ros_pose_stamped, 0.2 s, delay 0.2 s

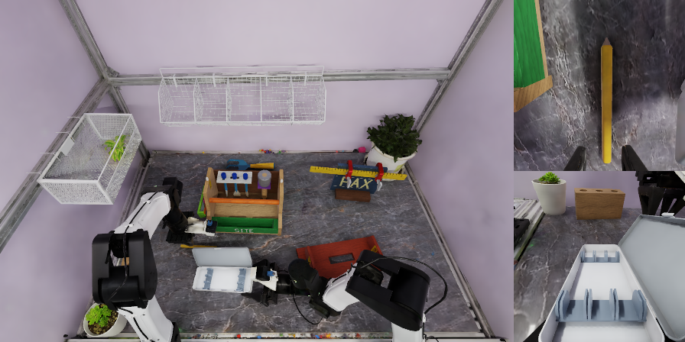R 182 102 59, 13 96 -25, 99 -12 6, 67. L 319 296 58, -4 -17 -98, -100 6 3, 26. Camera -60 60 872, 64 1 -77, 0 -100 -2
right_pose: {position: {x: 0.1816, y: 0.1024, z: 0.0587}, orientation: {x: -0.578, y: -0.540, z: -0.474, w: 0.387}}
right_gripper: {position: 0.0671}
left_pose: {position: {x: 0.3191, y: 0.2962, z: 0.0579}, orientation: {x: 0.685, y: -0.724, z: 0.049, w: 0.074}}
left_gripper: {position: 0.0262}

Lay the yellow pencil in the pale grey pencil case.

right_gripper: {position: 0.0497}
left_pose: {position: {x: 0.3156, y: 0.3067, z: 0.0305}, orientation: {x: 0.686, y: -0.717, z: 0.054, w: 0.111}}
